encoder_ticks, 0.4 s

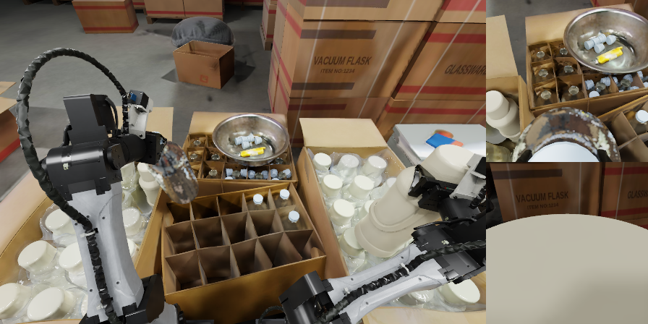R joints -73 75 83 -9 -55 0, 239 -470 778, 95 -30 -1, -30 -95 -2, 87. L joints 15 89 135 -79 23 16, 341 199 788, 84 -17 -51, -21 -98 -2, 40. Camera -80 -5 1142, 70 -3 -71, -2 -100 2
1222,2903,2994,1943,1421,2049,87,2223,3066,3582,1148,2307,2231,40

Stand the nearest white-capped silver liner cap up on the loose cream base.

1222,2903,2994,1943,1421,2049,47,2483,3136,3581,1235,2475,2315,0
